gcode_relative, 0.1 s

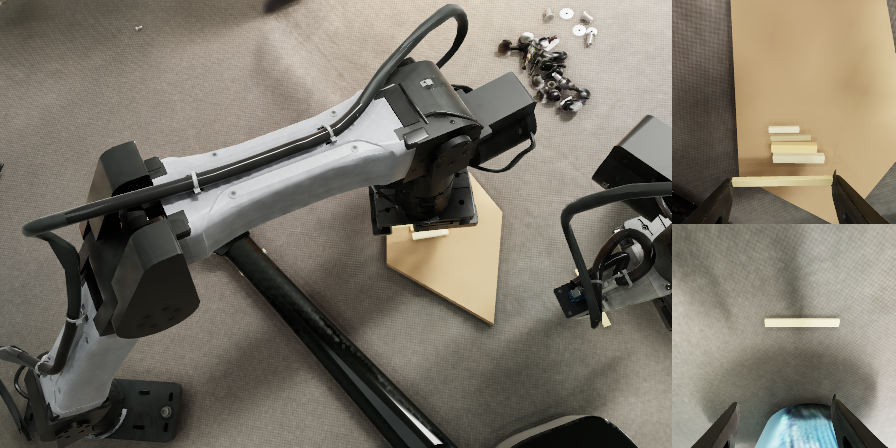R 161 -227 78, -1 -1 -100, 92 38 -2, 62. L 234 14 58, 0 5 -100, 14 -99 -5, 66. Camera 8 -6 706, 32 17 -93, 7 -98 -16

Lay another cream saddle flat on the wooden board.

T1 G91 G1 X0.0 Y0.0 Z0.0 A0.0 B0.0 C0.0 S62.3
T2 G91 G1 X-2.9 Y-2.2 Z-3.3 A0.2 B0.2 C0.3 S59.6
